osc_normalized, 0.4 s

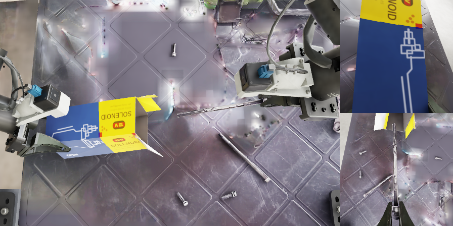R 161 -146 179, -4 52 -85, 99 10 2, 11. L 135 189 59, -19 -79 -59, -96 2 27, 57. Camera 1 -3 710, 25 1 -97, -1 -100 -1

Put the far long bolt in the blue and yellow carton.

[-0.128, 0.165, 0.198, -0.030, -0.037, -0.077, 1.00, 0.007, -0.026, 0.008, -0.123, -0.004, -0.045, -0.13]
